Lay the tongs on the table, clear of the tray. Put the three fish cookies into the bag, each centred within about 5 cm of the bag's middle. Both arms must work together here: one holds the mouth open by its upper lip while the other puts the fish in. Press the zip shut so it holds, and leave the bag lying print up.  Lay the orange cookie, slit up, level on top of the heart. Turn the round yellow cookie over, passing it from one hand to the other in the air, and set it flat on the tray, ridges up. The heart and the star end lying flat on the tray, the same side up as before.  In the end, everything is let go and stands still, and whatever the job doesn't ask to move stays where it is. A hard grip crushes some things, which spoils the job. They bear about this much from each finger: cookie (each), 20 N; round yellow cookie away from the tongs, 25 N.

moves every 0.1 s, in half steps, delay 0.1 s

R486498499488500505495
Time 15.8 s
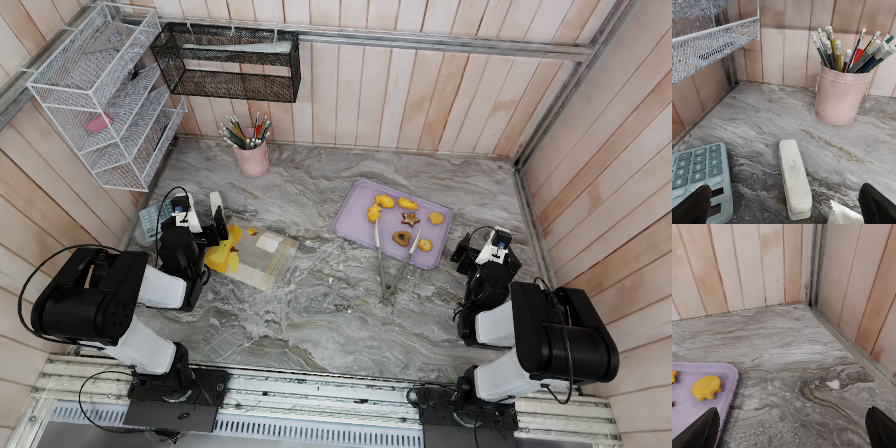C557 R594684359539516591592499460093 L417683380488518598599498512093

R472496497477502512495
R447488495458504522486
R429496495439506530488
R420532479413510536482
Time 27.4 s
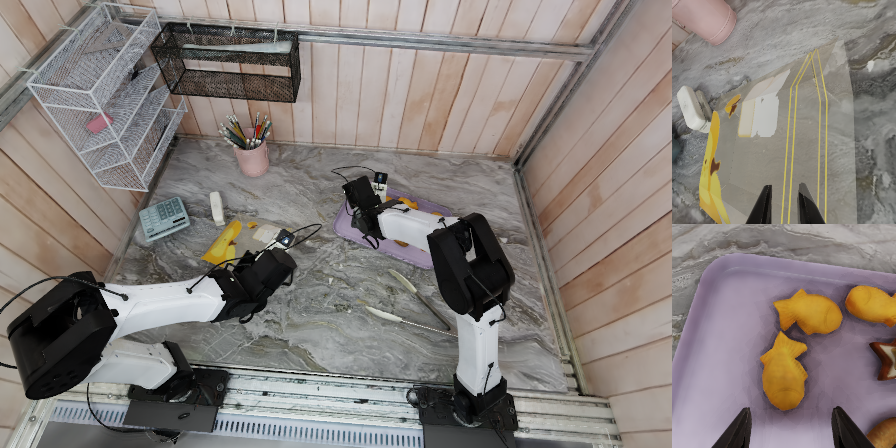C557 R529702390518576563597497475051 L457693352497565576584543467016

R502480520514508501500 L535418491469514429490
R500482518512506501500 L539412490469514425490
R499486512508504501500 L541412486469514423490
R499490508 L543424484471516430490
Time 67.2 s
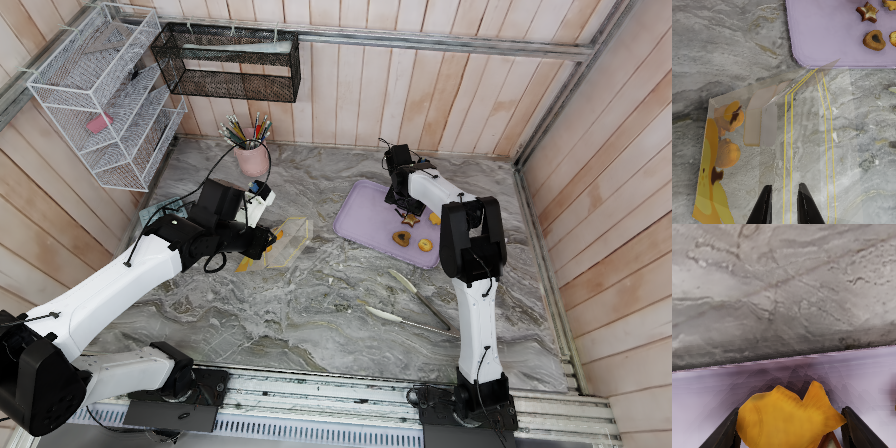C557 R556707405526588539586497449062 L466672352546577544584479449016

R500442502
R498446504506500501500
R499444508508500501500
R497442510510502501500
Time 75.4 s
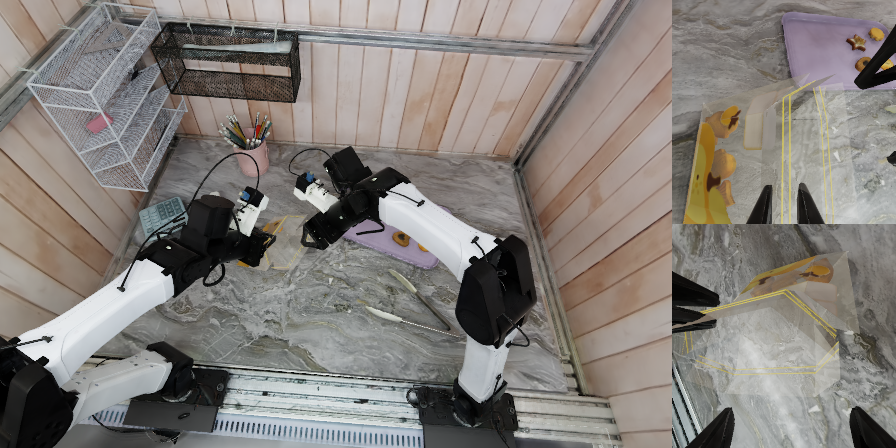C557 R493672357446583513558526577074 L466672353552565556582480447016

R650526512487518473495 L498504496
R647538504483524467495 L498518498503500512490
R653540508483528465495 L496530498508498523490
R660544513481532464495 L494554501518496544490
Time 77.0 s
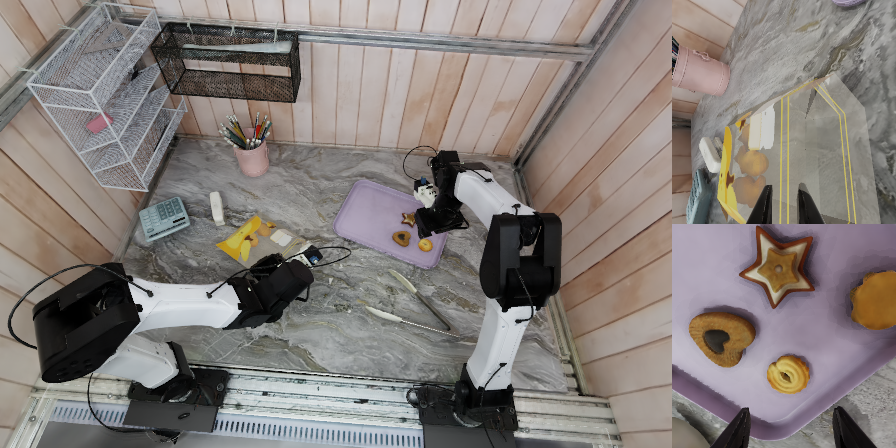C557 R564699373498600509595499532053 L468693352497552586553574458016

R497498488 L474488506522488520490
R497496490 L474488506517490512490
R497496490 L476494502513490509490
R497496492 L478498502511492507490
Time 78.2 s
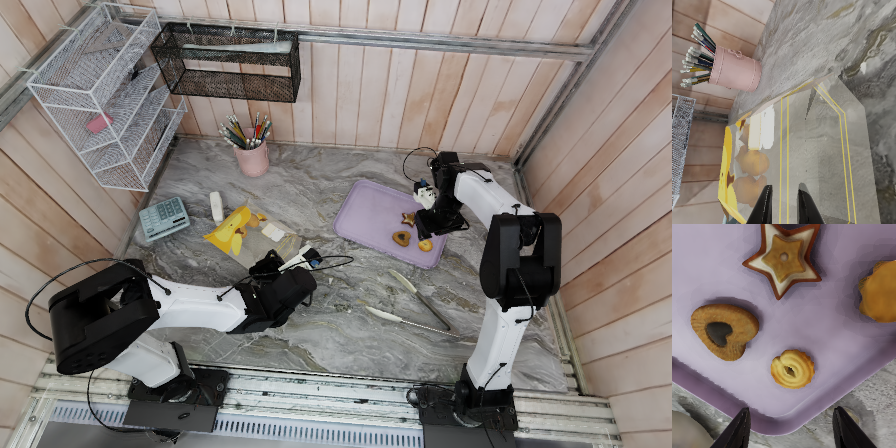C557 R564699372497600506595501532053 L465691353487540591545584470016

R500496502
R500496502
hold
R502516500 L500500498505502506490
R502534498 L500498498509500513490
R502550498 L500496500516500521490
R500554504 L498490504520500522490
R501552512 L498486504518498516490
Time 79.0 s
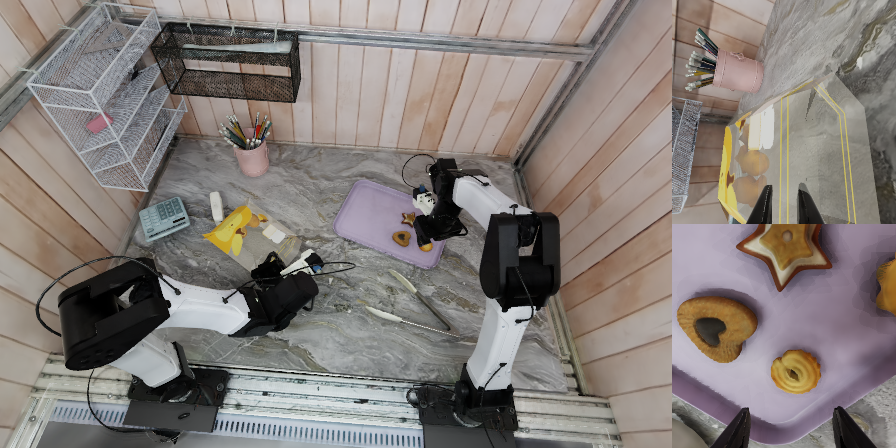C557 R564704370497600505595501532053 L465693352485535593537589473016

R499554514 L499482506513498507490
R499544512502498500495 L495482511508498501490
R499536508500498500495 L485486515
R501528506498498498495 L502490502
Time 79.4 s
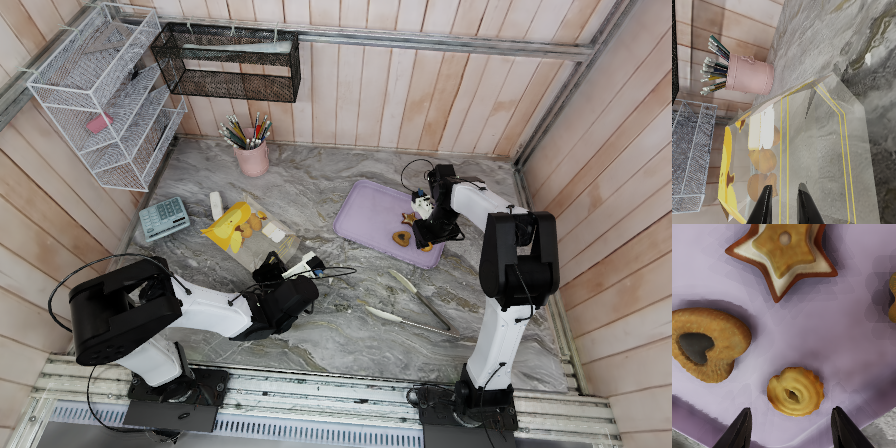C557 R564708371497600508595500532048 L464692353484530594533591476016

R500526502498498498495 L523490490
R500526500496500498495 L512488499
R502524500496500498495 L489488515
R502522498496500498495 L491492509502496496490
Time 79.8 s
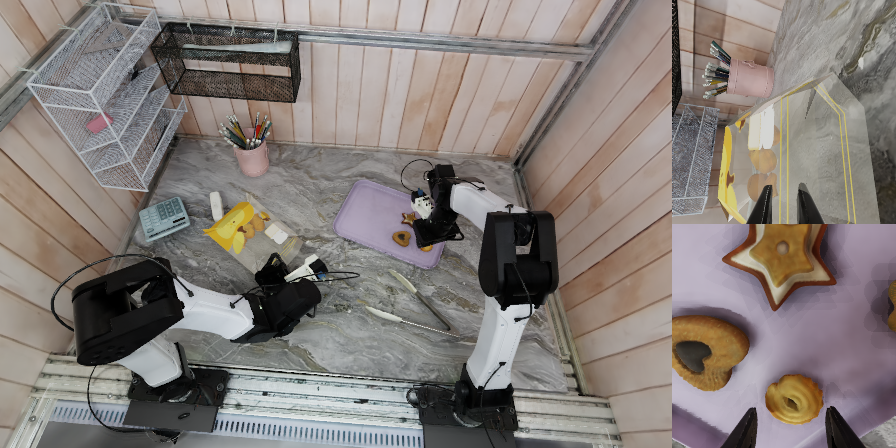C557 R564709372497600508595500532043 L466692352485530594532592476016

R502514500498500500495 L516492495
R502504500500500500495 L514488501501502494490
R502500500500500500495 L492486517501500494490
R500500500500498500495 L485490515502496496490
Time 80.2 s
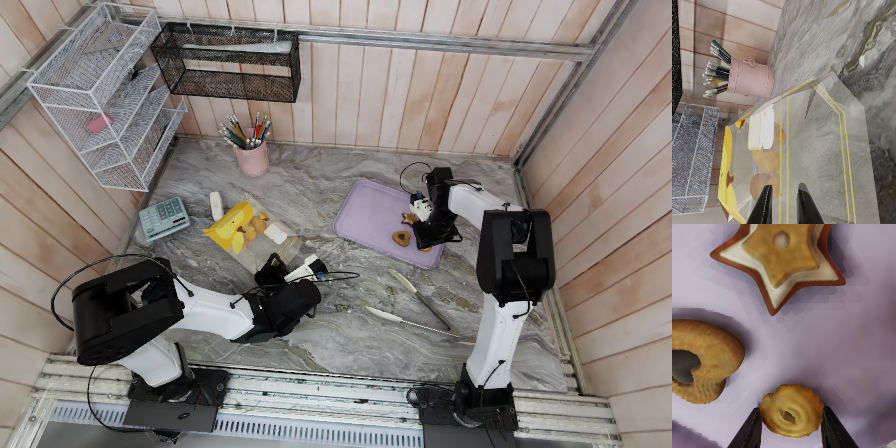C557 R564711371497600507595501532037 L465692352484529594532592477016

R500502498500498500495 L502492504
R500484498500500500495 L520492498497502484490
R500466498500500500508 L518494500490502477490
R500448498 L512502503480500462490
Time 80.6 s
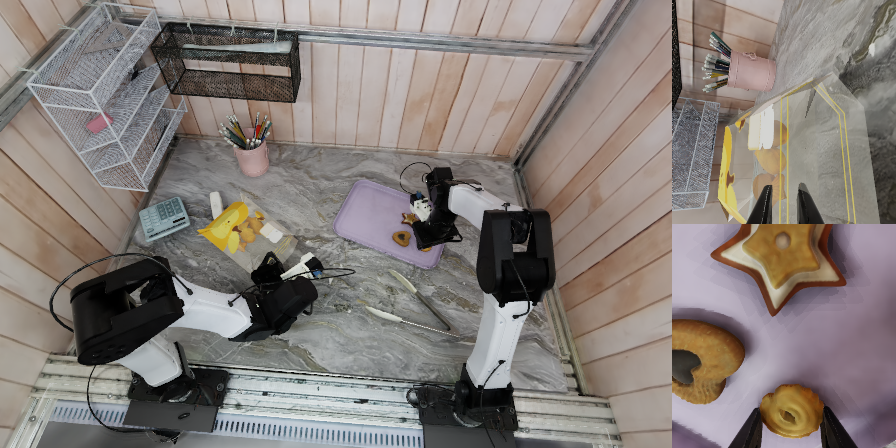C557 R564711371497600507595501532037 L463693352482530594532592476016

R500432500 L512508503471502448490
R500436504 L514520501467500443490
R500446504 L520532498465502443490
R500458500 L528544493467502451490
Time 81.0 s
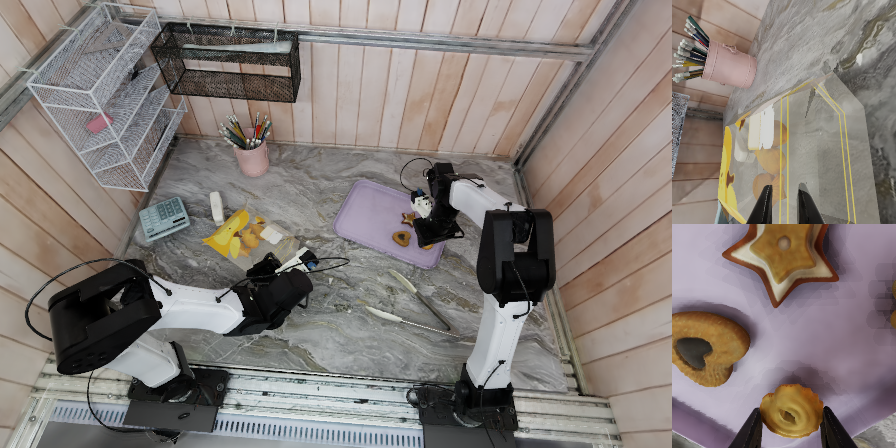C557 R564707371497600504595501532037 L463695352490545589551579466016

R500462504 L529546491472502456490
R501462506506500499500 L528532493481504466490
R499462508508500499500 L520522494486502477490
R499466508508500499500 L514512497490502483490
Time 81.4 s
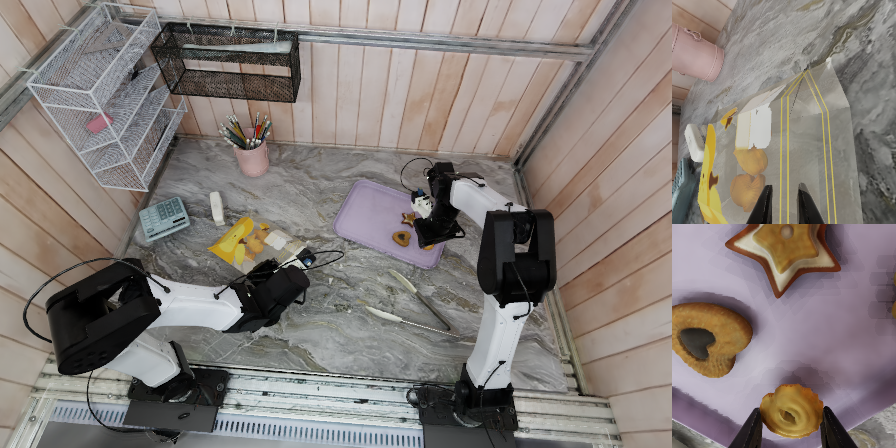C557 R564706371497600504595501532037 L466700351497554584561567459016

R501476506 L512508499493502487490
R502490504 L510506499495502488490
L508506499495502490490
R502506498 L508504499495502492490
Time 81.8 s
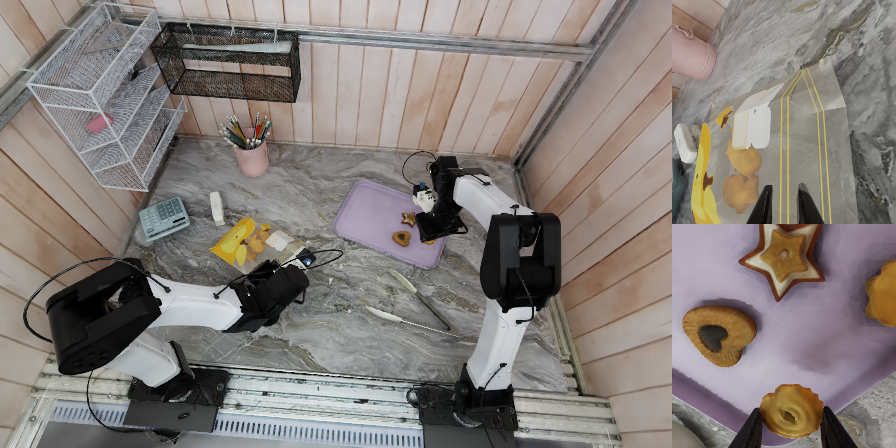C557 R564702372497600507595500532037 L466701351499556583563565458016

R500506500 L506502499497502494490
R500506500 L504502500
R500506500 L504500500
R500506500
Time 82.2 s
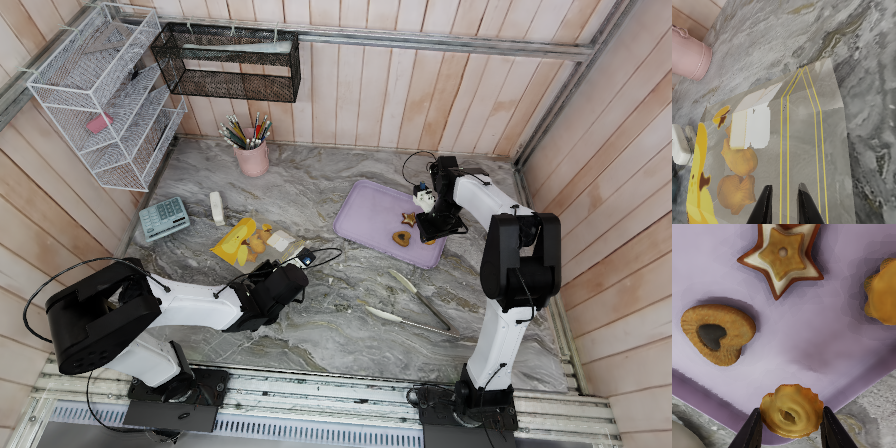C557 R564702371498600507595500532037 L467701351500556583565563457016

R500506500
R500506500
R500506500
R500506500
R500506500
R477506508 L500500500500500500514
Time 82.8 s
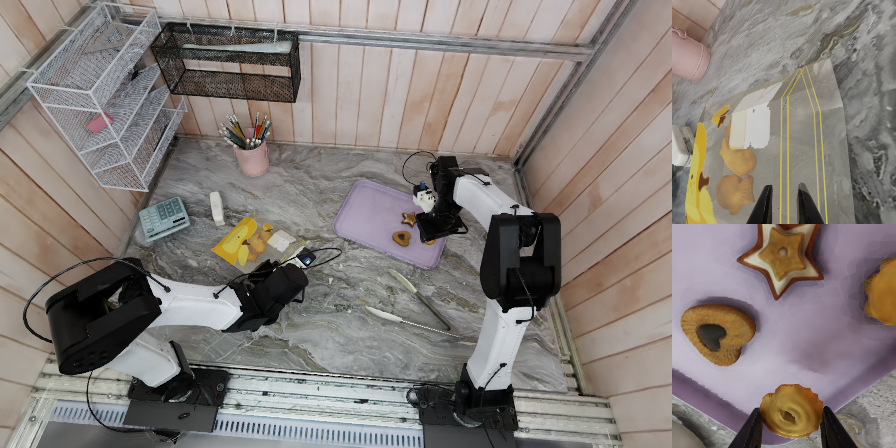C557 R564702371498600507595500532037 L467701351501557582565562457016

R453506516 L498500500
R426506527 L498498500500498502515
R406506529 L496496502
R427514519 L508480495
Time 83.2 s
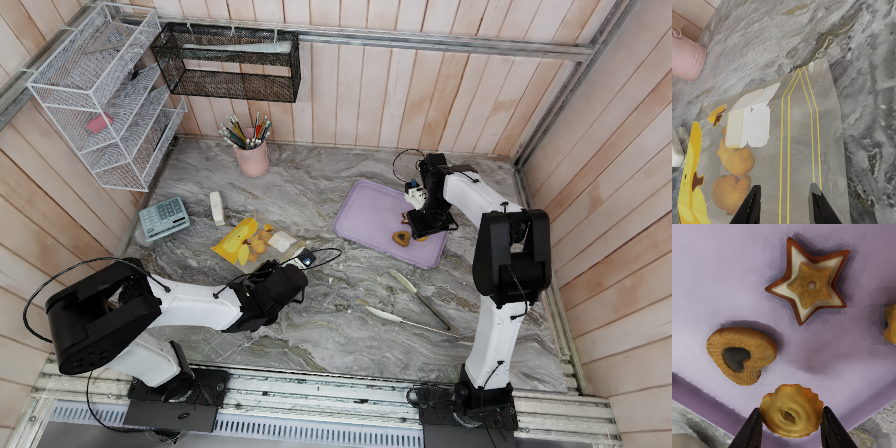C557 R557702375498600508594499534037 L467702351502558582565561455031

R454524506496506500500 L517468488
R484532498494506501500 L527450485502496502500
R496534498496506500500 L533438485502496500500
R500526500 L519434488483492492491
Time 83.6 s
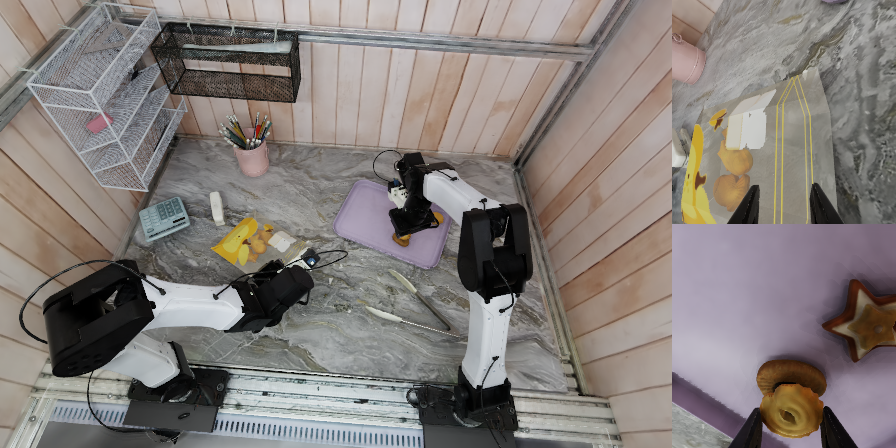C557 R549705377497600507594500534037 L471698349503558581565561455032

R500520498 L505434489464488485491
R500516496 L490458497445486475488
R499514494 L476488502431488470492
R501514494 L464530503421492469490
